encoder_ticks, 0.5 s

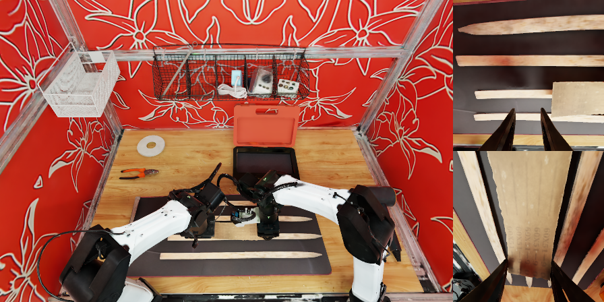R joints 48 111 81 -66 0 -41, 227 -59 56, -7 -7 -100, 100 -5 -6, 58. L joints -38 82 50 -49 -8 -37, 217 162 66, 19 2 -98, -1 -100 -2, 37. Camera -124 69 875, 65 0 -76, -1 -100 -1
2590,3315,2972,1302,2043,1584,58,1616,2983,2615,1485,1959,1631,37

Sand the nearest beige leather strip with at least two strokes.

2578,3277,2920,1309,2021,1822,42,1616,2983,2615,1485,1959,1631,37
